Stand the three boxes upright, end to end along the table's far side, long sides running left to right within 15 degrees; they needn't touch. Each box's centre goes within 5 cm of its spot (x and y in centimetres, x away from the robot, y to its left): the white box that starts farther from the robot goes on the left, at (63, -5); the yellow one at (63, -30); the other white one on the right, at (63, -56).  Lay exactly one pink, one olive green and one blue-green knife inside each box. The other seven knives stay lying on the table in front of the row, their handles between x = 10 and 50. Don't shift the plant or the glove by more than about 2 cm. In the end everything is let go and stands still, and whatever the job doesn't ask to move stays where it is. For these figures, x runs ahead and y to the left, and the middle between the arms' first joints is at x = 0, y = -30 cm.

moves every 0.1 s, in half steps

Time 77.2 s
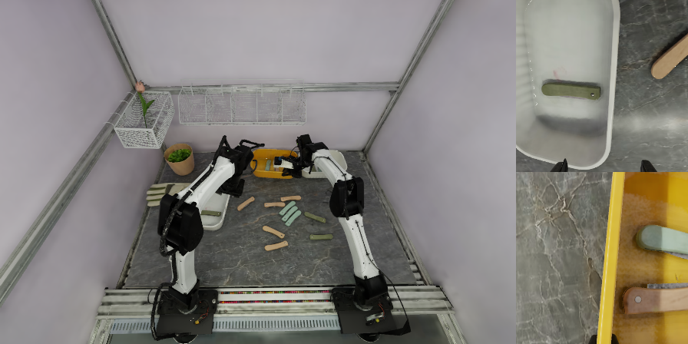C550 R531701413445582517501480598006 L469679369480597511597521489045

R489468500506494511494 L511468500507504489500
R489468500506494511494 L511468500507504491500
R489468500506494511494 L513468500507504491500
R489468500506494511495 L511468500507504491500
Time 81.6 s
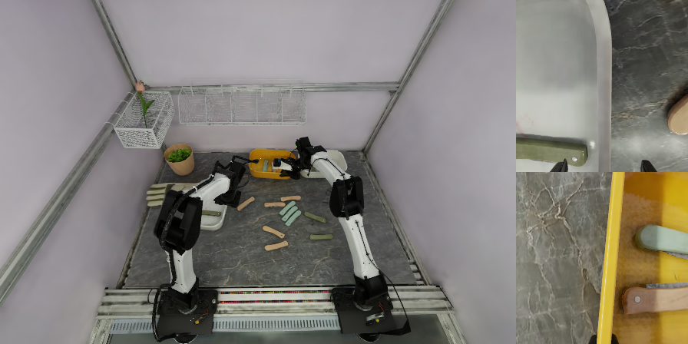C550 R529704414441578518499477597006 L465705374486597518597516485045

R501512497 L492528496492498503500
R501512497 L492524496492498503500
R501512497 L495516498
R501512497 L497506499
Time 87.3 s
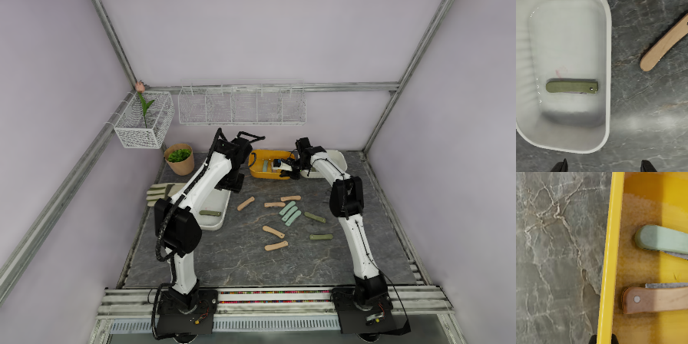C550 R529704415440578518499477597006 L470670368486598514598517485045

R501506496 L492548507503502501500
R501506496 L491576510
R503506497 L490598519501506502500
R503506497 L489606529504506499500
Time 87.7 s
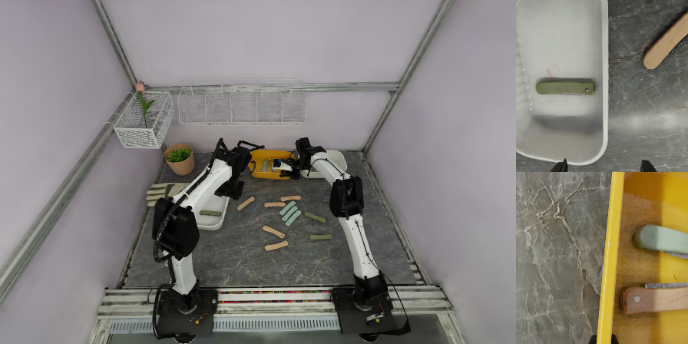C550 R529704415440578518499477597006 L469681366484598511597517484045

R501506496 L486604537508504497500
R501506496 L487602541509504497500
R501506496 L491594539509502497500
R501506496 L492590537508502497500
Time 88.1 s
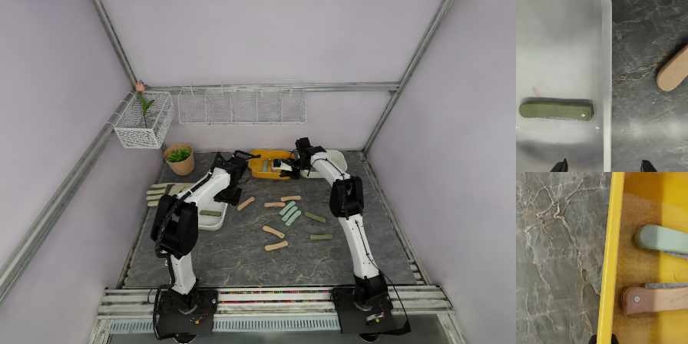C550 R529704415440578518499477597006 L466694369485598514597517485045

R501506496 L493584532
R501506496 L491584527500500500500
R503506497 L492572520
R503506497 L492562513
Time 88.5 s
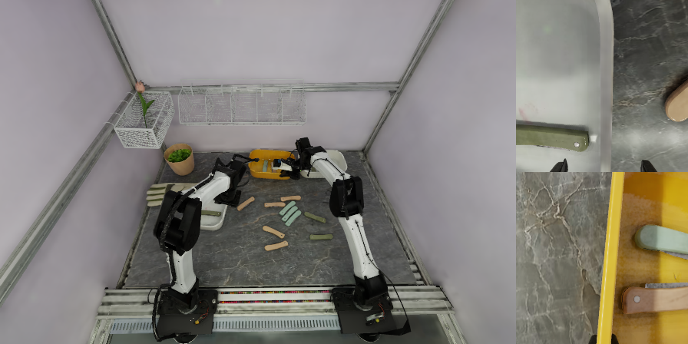C550 R529704415440578518499477597006 L466702373486598516598517486045

R503506497 L493548509
R501506496 L492542503
R501506496 L491538499494500502500
R501506496 L492536495492500503500
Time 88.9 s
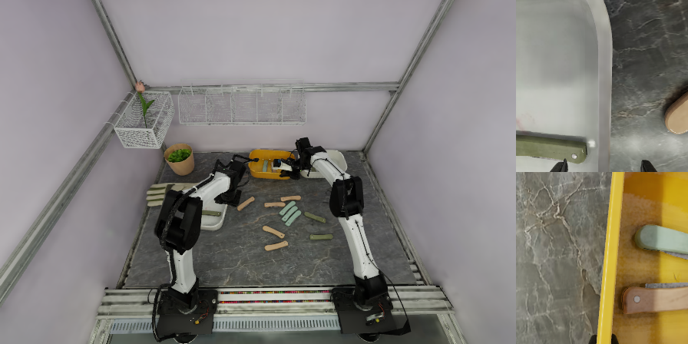C550 R529704415440578518499477597006 L466703374486597518598516486045

R501506496 L491536493492500503500
R501506496 L491536493492502503500
R501506496 L491536493492502503500
R503506497 L491536493492502503500
R503506497 L492534495492500503500
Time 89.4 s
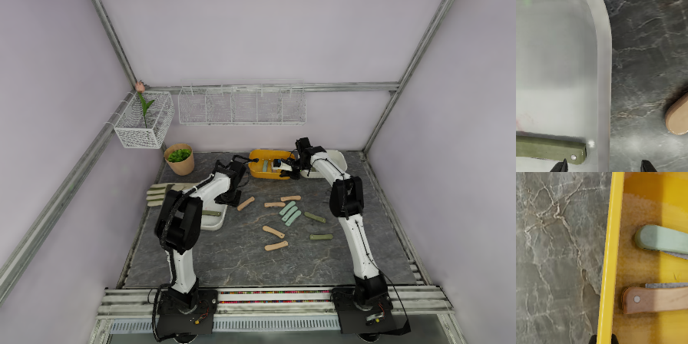C550 R529704415440578518499477597006 L466704374486597518598516486045

R503506497 L492534495492500503500
R501506496 L492532495492500503500
R501506496 L492532495492502503500
R501506496 L492532495492502503500
R501506497 L492532495492502503500
R501506497 L492534495492500503500
R501506497 L492532495492500503500
R501506496 L491530493492500503500
R501506496 L494524494494502502500
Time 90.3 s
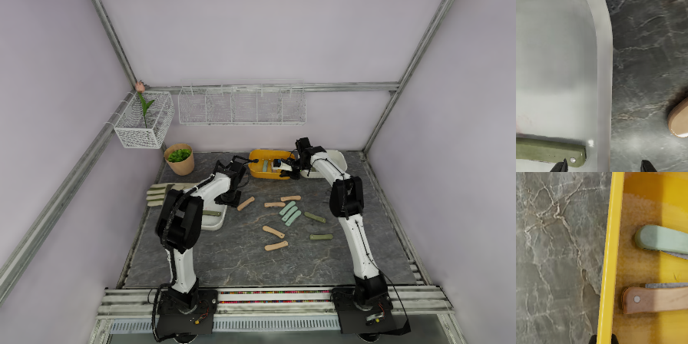C550 R529704415440578518499477597006 L466705374486598517598516486045

R501506496 L494524494494502502500
R503506497 L494522494494502502500
R503506497 L494522496494500502500
R501506497 L494522494494500502500
R501506496 L494522496494500502500
R501506496 L494522496494500502500
R501506497 L494522496494500502500
R501506497 L494522494494500502500
R503506497 L494522496494502502500
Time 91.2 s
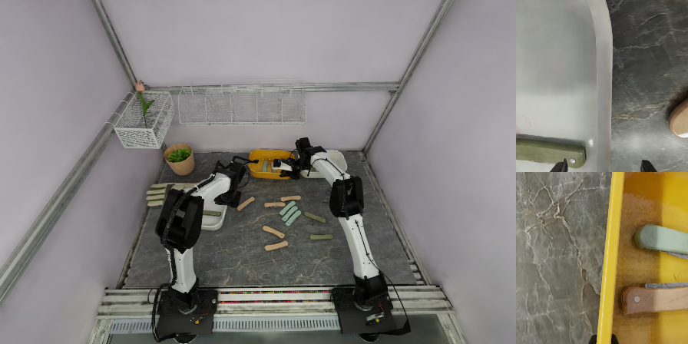C550 R529705415440578518499477597006 L465706374486598516598517486045

R501506497 L494520496
R501506496 L496516495
R501506496 L496514495
R501506496 L496514495
R501506497 L496518495
R501506497 L496522495
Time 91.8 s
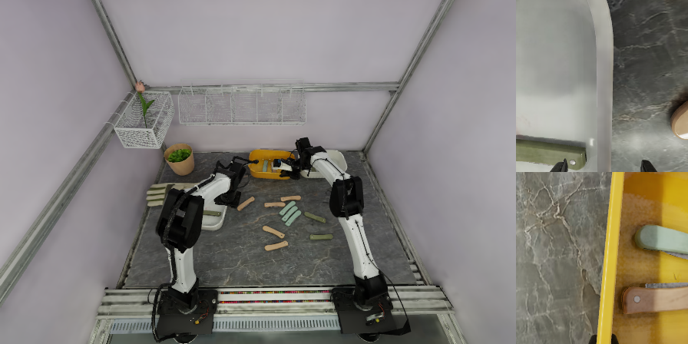C550 R529705415440578518499477597006 L465706374486598516598517486045

R503506497 L496524495
R501506496 L496524495
R501506496 L497522497
R501506496 L497518497
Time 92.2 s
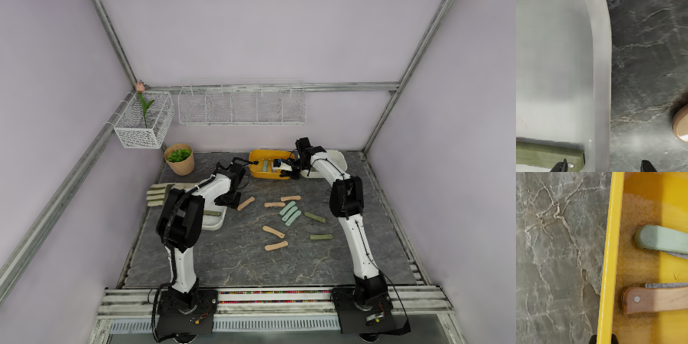C550 R529705415440578518499477597006 L465707374486598516598517486045

R503506497497500499525 L497516497496500501460
R503506497497500499525 L496516495496500501460
R503506497497500499519 L496516495496500501474
R503506497 L496516495496500501495
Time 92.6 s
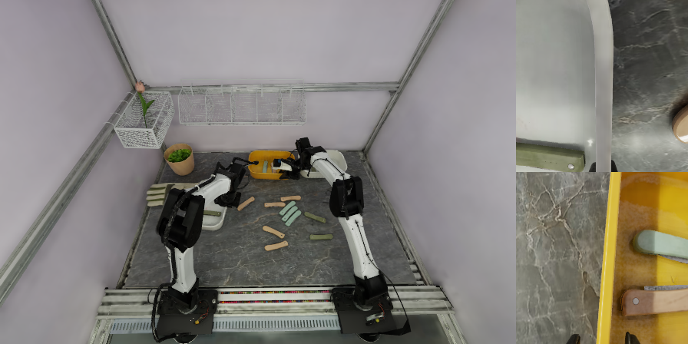C550 R528704414439578517498477597029 L465707374486598516598517486005

R503506497 L496514495
R504508499 L496514495
R504498499501502497500 L496500495
R504488499 L496486495
R504454501506502498500 L497460497
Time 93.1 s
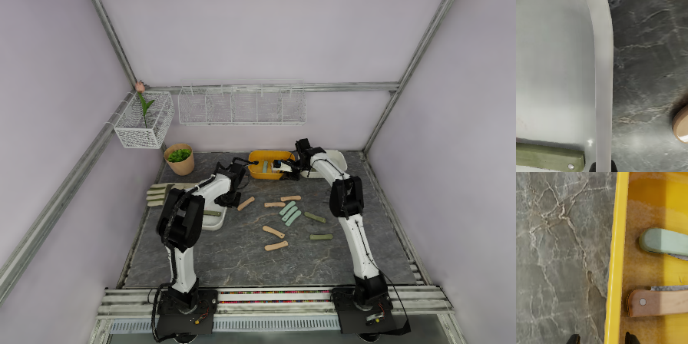C550 R528706414439578516498478598029 L465707373486598515598517486005

R504410505510502498500 L497434499
R504384501513502500500 L498416501
R504364499515504501500 L499408503
R506392464502512495500 L503414501501508502496
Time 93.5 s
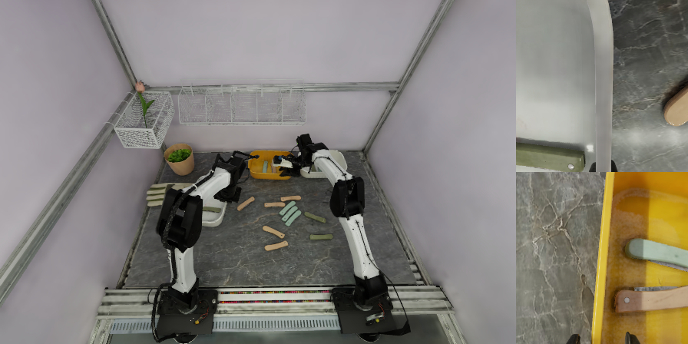C550 R528697414439577518499476597029 L466699375486598514598517485005

R505414437491520493500 L510416505501514502496
R499442392483532487516 L524410513503534501496
R494462370481540483516 L535404519503552501496
R491474357484548480509 L533412520501572502496
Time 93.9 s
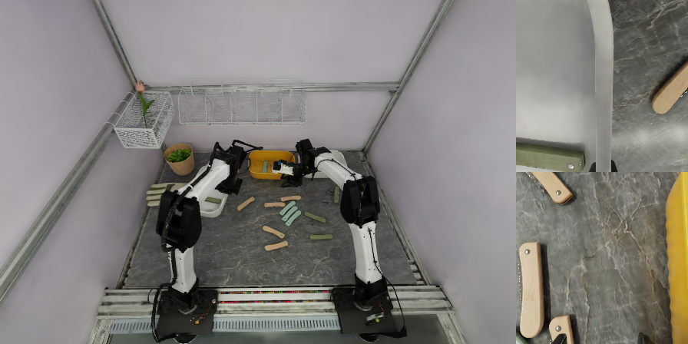C550 R527694392445583510508493599044 L468686378489598518595516472005

R490474367493552481500 L530424519499586503496
R498476375498556484500 L516446515498596505496
R499480379501556485500 L505458515498600505496
R500482383504556488500 L492468524499602504496
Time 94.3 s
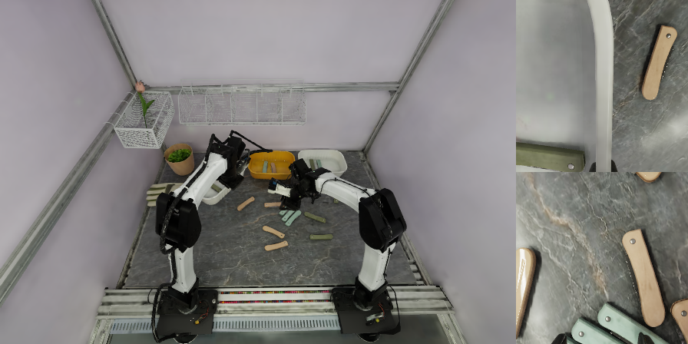C550 R524695364456589511526502596045 L470678380497598519574516435005

R498484384507554489500 L482468534501602502496
R499484398510548492500 L477476549504604501496
R500484417511542496500 L475488556504606501496
R503480461514534497500 L469508568504606499496
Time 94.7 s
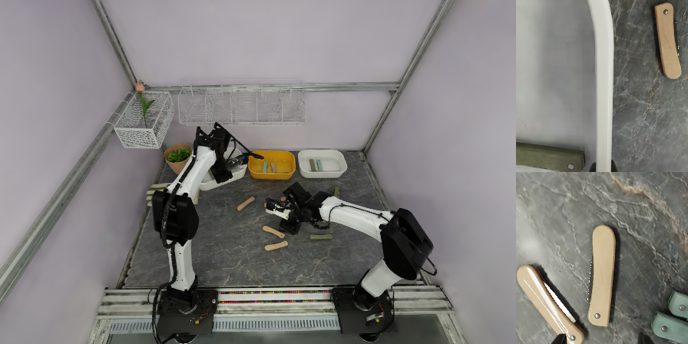C550 R522696342463592514540503591045 L462677388504598518539515409005

R505480492515528499500 L463522581504604499496
R506478517515522501500 L468544599505576496496
R507478521515516501500 L474562605507552495496
R507476521515512499500 L482576596507532495496
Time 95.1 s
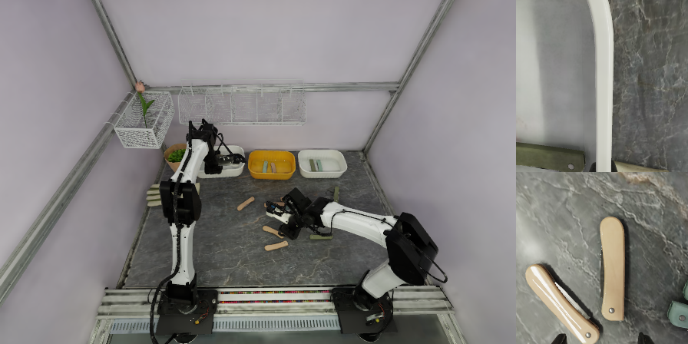C550 R522697340464592516547503588045 L453687405509598515508515401005

R506474521517510500500 L483578587506520494496
R505474519517508500500 L486558567508514493496
R503474520515508501500 L490534555512510493496
R504474518515506501500 L499508532510508492496
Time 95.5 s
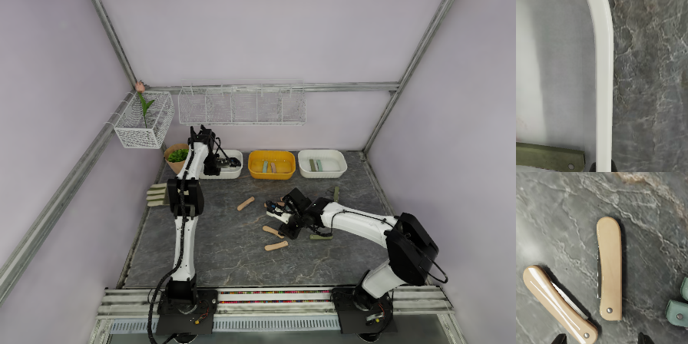C550 R522697340465592517548502588045 L448700413510599513503513401005

R504474518515506499500 L510490526510506492496
R504474518515506499500 L514486521508506493496
R504474518515506499500 L514490514504504492496
R504474518515506501500 L513492506502504493496
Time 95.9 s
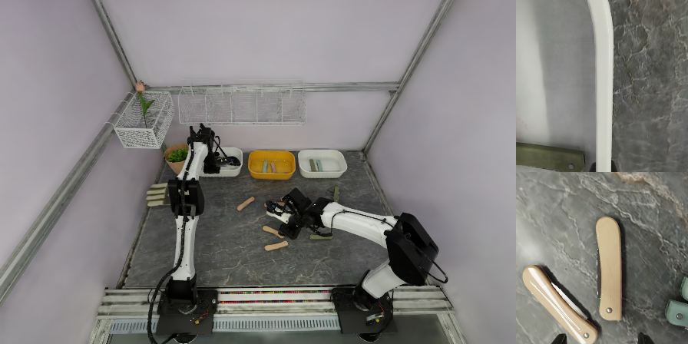C550 R523697340465592517548502588045 L448699415510598516502516401005

R504474518515506501500 L512494504502504493496
R502474518515506501500 L511494502502504493496
R504474518515506499500 L512494504502504493496
R504474518515506499500 L512492504502504493496
R504474518515504499500 L512492504502504493496
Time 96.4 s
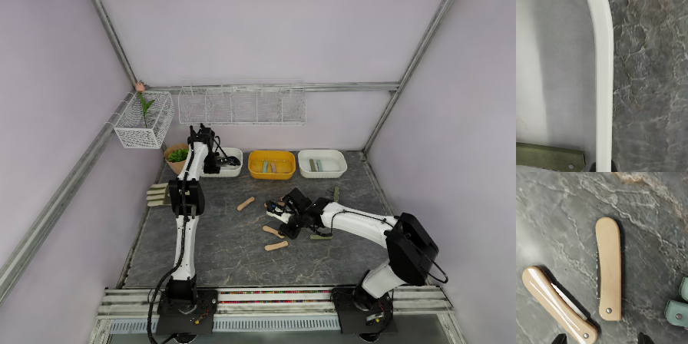C550 R522697340465592517548502587045 L448699415510598515502515401005

R504474518515506499500 L513492506504504492496
R504474516515504499500 L513492506504504492496
R504474518515504499500 L513492506504504492496
R504474518515504499500 L513492506504504492496
R504474518515506499500 L513492506504504492496
R504474516515506499500 L513492506504504492496
R504474516515504499500 L513492506504504492496
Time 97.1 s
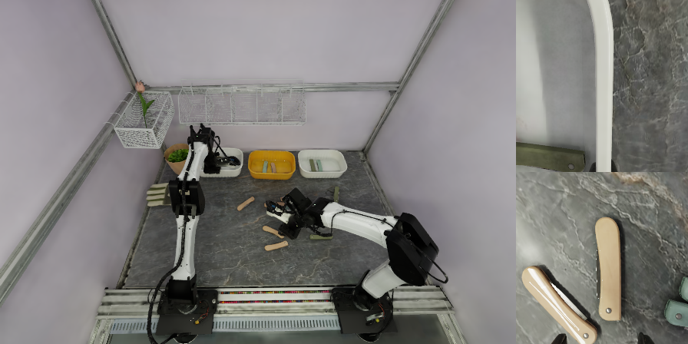C550 R522697340465592518548502587045 L449699415511598515502515401005

R504474516515504499500 L510492505504502494496
R504474518515504501500 L506492506
R504474518515506501500 L502494506
R504474518515506499500 L501494504
